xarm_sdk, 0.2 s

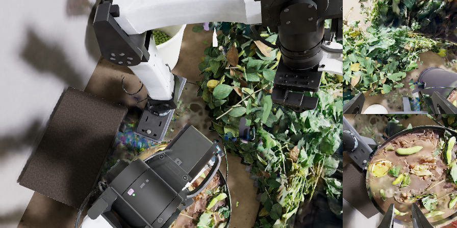R 100 32 409, 3 13 -99, 79 -61 -6, 26. L 277 277 494, 45 0 -89, -1 -100 0, 95. Camera 119 20 962, -10 25 -96, 94 35 -1
right.set_servo_cartesian([100.3, 31.8, 409.0, -176.6, -6.9, 51.9])
right.set_gripper_position(236)
left.set_servo_cartesian([276.8, 277.3, 493.7, -179.9, -26.6, -0.4])
left.set_gripper_position(850)

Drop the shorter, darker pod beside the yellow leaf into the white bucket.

right.set_servo_cartesian([40.3, 34.6, 388.0, -179.4, -0.6, 57.8])
right.set_gripper_position(232)
